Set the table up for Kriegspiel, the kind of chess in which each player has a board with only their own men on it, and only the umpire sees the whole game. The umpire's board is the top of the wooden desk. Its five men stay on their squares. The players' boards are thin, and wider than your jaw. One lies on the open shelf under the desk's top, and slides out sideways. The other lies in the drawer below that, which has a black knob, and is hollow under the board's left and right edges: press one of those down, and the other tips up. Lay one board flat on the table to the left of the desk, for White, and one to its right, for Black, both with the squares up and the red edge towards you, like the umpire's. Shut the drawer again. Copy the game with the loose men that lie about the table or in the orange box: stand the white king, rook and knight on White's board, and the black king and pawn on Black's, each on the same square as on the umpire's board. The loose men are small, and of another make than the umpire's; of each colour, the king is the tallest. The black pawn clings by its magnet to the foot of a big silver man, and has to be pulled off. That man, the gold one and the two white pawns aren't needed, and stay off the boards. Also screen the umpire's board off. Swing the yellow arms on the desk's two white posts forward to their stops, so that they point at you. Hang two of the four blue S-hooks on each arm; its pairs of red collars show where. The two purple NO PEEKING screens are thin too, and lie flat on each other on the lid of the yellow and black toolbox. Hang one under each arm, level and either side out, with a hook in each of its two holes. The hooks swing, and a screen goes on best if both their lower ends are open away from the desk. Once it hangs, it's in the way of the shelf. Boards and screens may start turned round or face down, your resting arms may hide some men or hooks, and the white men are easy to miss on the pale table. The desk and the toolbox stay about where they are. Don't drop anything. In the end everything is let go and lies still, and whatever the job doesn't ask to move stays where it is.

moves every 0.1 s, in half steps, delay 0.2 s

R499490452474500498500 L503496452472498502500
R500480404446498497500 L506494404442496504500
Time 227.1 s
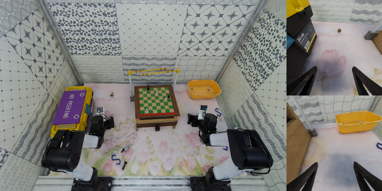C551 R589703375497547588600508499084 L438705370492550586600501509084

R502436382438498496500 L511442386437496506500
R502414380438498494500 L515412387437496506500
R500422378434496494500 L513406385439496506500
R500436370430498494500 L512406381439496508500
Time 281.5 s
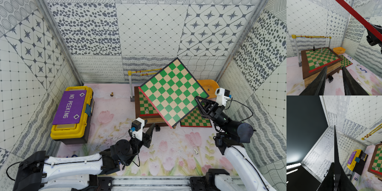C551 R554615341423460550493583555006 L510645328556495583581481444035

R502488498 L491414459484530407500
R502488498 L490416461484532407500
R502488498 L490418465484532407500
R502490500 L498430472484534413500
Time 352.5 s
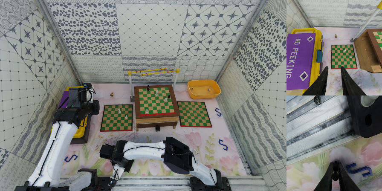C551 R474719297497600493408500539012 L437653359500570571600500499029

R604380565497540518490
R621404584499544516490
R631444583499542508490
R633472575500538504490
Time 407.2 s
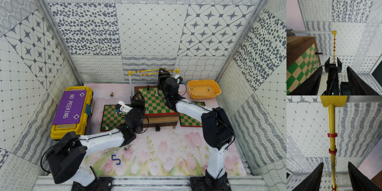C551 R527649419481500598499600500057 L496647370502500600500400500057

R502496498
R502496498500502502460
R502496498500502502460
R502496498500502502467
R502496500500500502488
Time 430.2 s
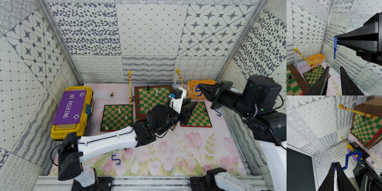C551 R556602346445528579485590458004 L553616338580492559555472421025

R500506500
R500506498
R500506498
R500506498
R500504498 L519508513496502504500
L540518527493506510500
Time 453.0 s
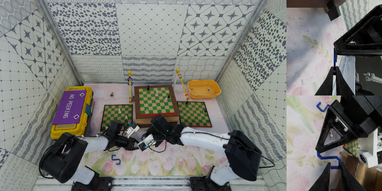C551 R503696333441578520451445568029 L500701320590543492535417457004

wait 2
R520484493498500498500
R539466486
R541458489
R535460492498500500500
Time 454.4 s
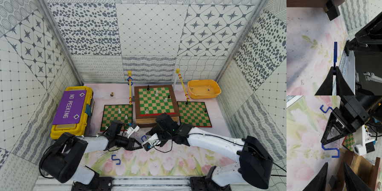C551 R509690331441578521451445568035 L500700320591542492534417456004

R498494502 L443416544558494472496
R498494502 L437408552566492470496
R498494502 L432402558572492471496
R498494502 L434394564576494473496
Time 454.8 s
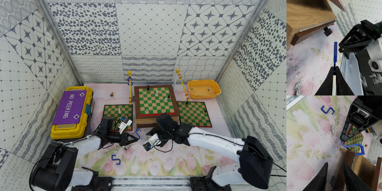C551 R509690331441578519451446568035 L492690328595532506529425441004

R498496502 L435386572578496479496
R498496502 L435378578581496483496
R498496502 L442378584583496491496
L448386585580494499496
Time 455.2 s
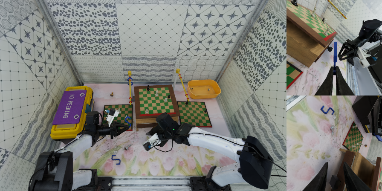C551 R509690331441578519451446568035 L480675340596515522526445421004

L477400579574498505496
L499410570570500506496
L519440553556502508496
L528464538544502507496
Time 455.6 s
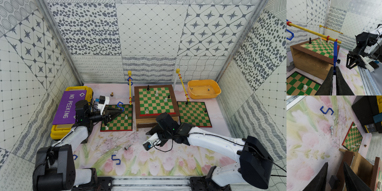C551 R509689331440578520451446568035 L472658354596503528528477407004

L531484524528502504496
L525496520520500503496
L515500517512496503496
L507498516508494503496
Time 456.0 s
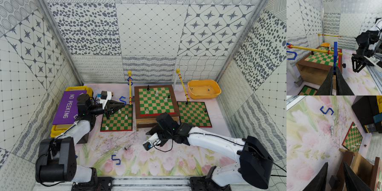C551 R509689331440578520451446568035 L476652358597500523523496403004

L503494514508492503496
L501496514506492502496
L501498512504492502496
L501498512504492500496
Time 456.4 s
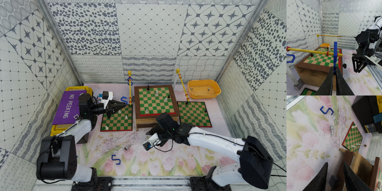C551 R509689331440578520451446568035 L477652359598500522522499402005

L501498510502494500496
L501498508
L500500504
hold
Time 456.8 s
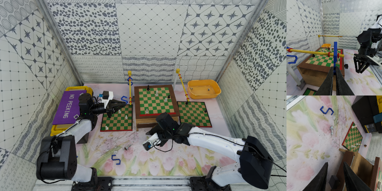C551 R509689331440578520451446568035 L477652360597500524524502403005

hold
hold
hold
L506506502500498500496
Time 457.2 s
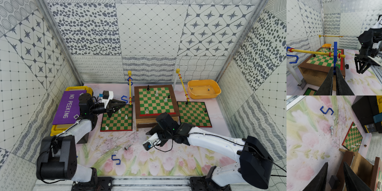C551 R509689331440578520451446568035 L477652360597500525525502403005

L510510507
L514516507
L516520507
L516520505
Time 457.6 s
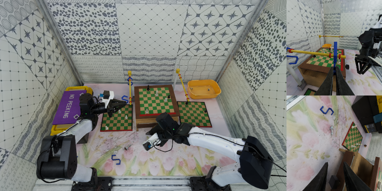C551 R509689331440578520451446568035 L478652361597499525525502403005

L516520503
L514522503
L514524503
L514526501
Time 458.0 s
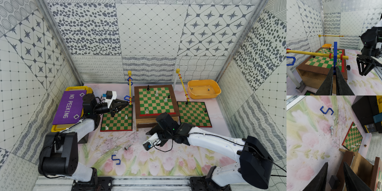C551 R509689331440578520451446568035 L481654362597499525525503403005

L516528497
L512532495
L508534495494500500496
L502530494
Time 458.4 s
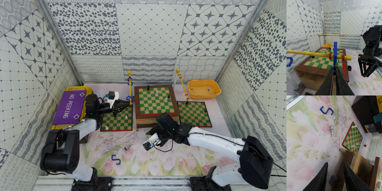C551 R509689331440578520451446568035 L484656363597499525526503403005

L500522494
L501516492
L501514492
L501514492
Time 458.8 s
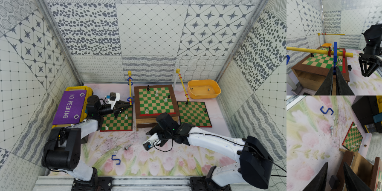C551 R509689331440578520451446568035 L484658363597499525525502403005

L501516492
L500512494
L500506496
hold
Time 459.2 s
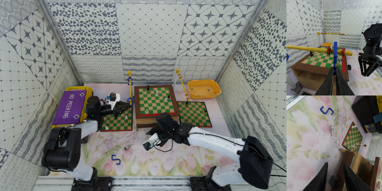C551 R509689331440578520451446568035 L484659362597499526526501403005

hold
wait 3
L500500500500500500522
L500500500500500500522
L500500500500500500516
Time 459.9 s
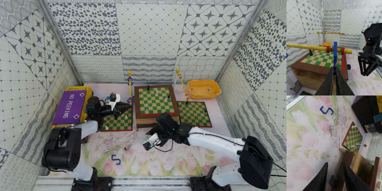C551 R509689331441578520451446568035 L484660362597500526526501403007

hold
hold
hold
hold
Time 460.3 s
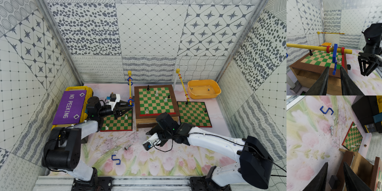C551 R509689331441578520451446568035 L484660362597500526526500403025

hold
L481500489500504500500
L461500479500508500500
L447510479496504502500
L441516478494500506500
L456554443484490525491
L468594408477482543491
L479618366472486568495
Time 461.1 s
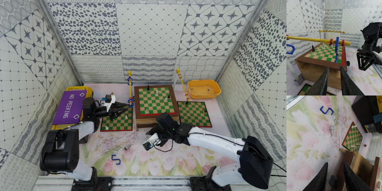C551 R509689331441578520451446568035 L477662360596502527528498404024

L482638347466490588500
L478628350466498598500
L474618346465504606500
L461600355467510604500
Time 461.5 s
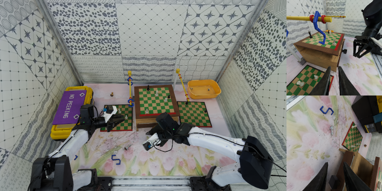C551 R509689331441578520451446568035 L475672346589529535537501407017

L448582376469512600500
L437564390472512596500
L435552396476514595500
L432542401478514591500
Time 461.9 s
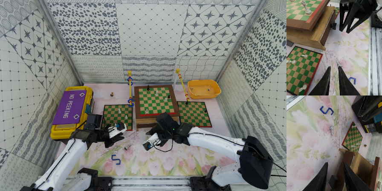C551 R509689331441578520451446568035 L473685326566571525529506404017

L432536407478514589500
L443534424483512579500
L458532437487512573500
L473534454490512557500
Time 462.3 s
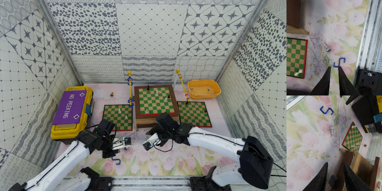C551 R509689331440578520451446568035 L468692311532594510511507401017

L486532465491512542500
L483534481494504526500
L479542483495500516500
L479534489495496510500
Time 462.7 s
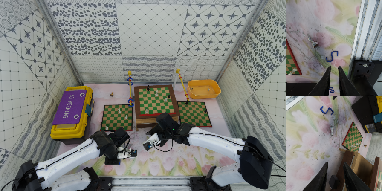C551 R509689331440578520451446568035 L468698303506600503498503400017

L487518491495496508500
L494502498
L494498498
L494498496
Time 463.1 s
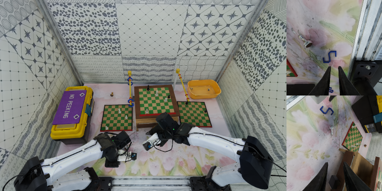C551 R509689331440578520451446568035 L466703302502600502498502400017

L492498493
L492498493
L494496496
L494496496
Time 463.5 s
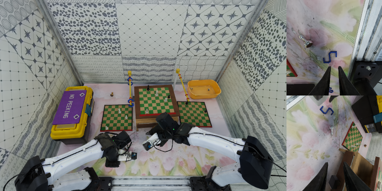C551 R509689331440578520451446568035 L466703302501600502499502400017

L496496498
L500496500
L502496502
L504496502
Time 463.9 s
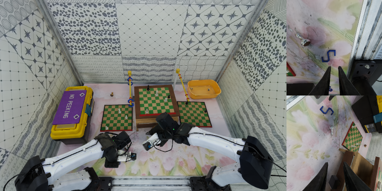C551 R509689331440578520451446568035 L465703301499600500499500400017

L504498502
hold
hold
hold
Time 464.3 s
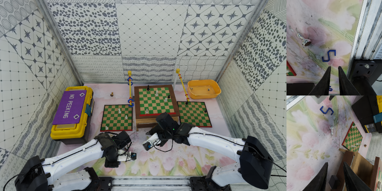C551 R509689331440578520451446568035 L465703301500600500499500400017

L513524509504500494500
L525546518509500489500
L519568511507500492500
L506576500
L502562498500502498500
L502546498
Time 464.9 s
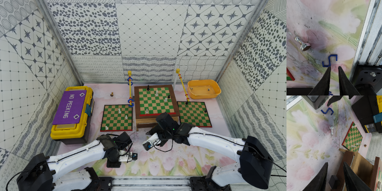C551 R509689331440578520451446568035 L466709302501600502499502400017

L500536498500502498500
L495534492498502502500
L493526490
L493518492
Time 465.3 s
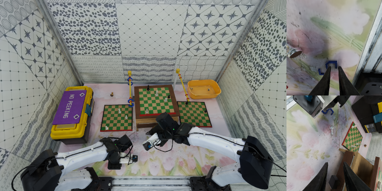C551 R509689331440578520451446568035 L466715302501600501500501400017

L494512494
L494512494
L493512492
L493512492
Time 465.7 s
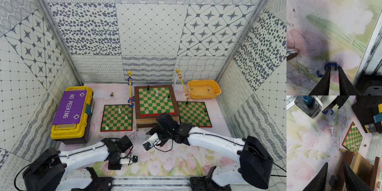C551 R509689331440578520451446568035 L466716302501600501499501400017

L492510493
L498504498
hold
hold
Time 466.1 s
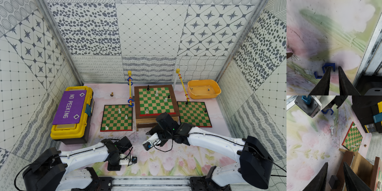C551 R509689331440578520451446568035 L465718301500600500499500400017

hold
hold
L498500498500500500483
L498500498500500500483
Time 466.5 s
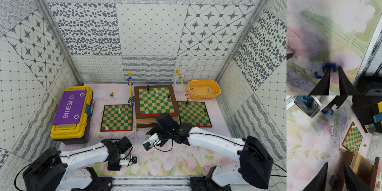C551 R509689331440578520451446568035 L466718301500600501499501400017

L498500498500500500495
hold
hold
hold
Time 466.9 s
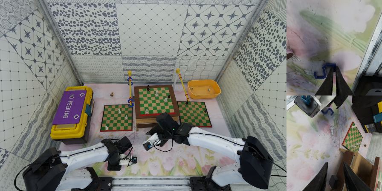C551 R509689331440578520451446568035 L465718301500600501499501400004

hold
hold
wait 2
R467488488505474520490 L495470480486506497496
R433476476509448541490 L491440459474514492496
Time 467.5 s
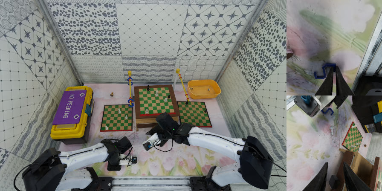C551 R509689331440578520451446568035 L465718301500600501499501400004

R416478463513428553494 L528394468464522462496
R413488454514418555500 L567360488460526431496
R421502449515416553500 L589354516467522424496
R429504445514418555500 L596362528475520426496
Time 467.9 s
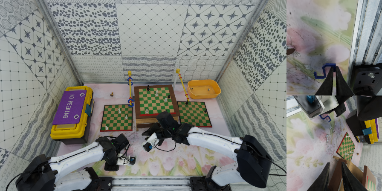C551 R501686329425566510450434556026 L466709299509599491494492400004

R439506450513426551500 L583396517481520447496
R449508455511434547500 L570424508488520463496
R462506469508450535500 L544454499493514478496
R471498484506466524500 L526472496495510486496
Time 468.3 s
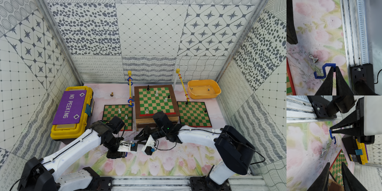C551 R490688324413547484450421535026 L478691305538591481484486402004

R480488493507478518500 L518480495497506490496
R488490495503486512500 L516482497497506492496
R494502494500490506500 L516484499499504492496
R496508496498492502500 L516484501499504492496
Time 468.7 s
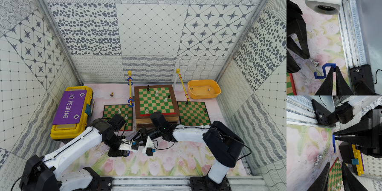C551 R486688322412538473455414525026 L480688305541588478480485403004

R498510496498494502500 L514486503500502494496
R498510496498494502500 L510490503
R498510496 L504496500
R498506498
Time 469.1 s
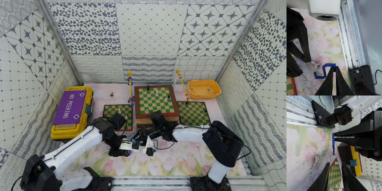C551 R486688321411536471457413523026 L481687305543587477478485403004

hold
hold
hold
hold
